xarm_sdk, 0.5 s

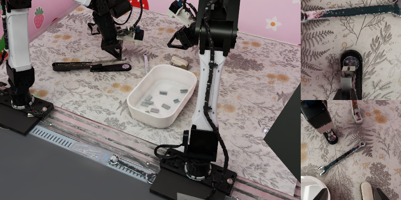R 387 -64 138, 3 77 -63, 100 -8 -5, 58. L 320 129 61, 18 -16 -97, -90 -43 -10, 11. Camera -535 -444 795, 65 34 -69, 45 -89 -2
right.set_servo_cartesian([387.2, -63.6, 138.4, -175.6, -50.6, 82.2])
right.set_gripper_position(513)
left.set_servo_cartesian([319.8, 129.3, 61.3, -174.3, -12.9, -65.7])
left.set_gripper_position(101)

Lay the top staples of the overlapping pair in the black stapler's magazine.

right.set_servo_cartesian([387.2, -63.6, 138.4, -175.8, -50.6, 82.4])
left.set_servo_cartesian([321.7, 128.5, 58.2, -173.9, -13.3, -65.6])
left.set_gripper_position(80)
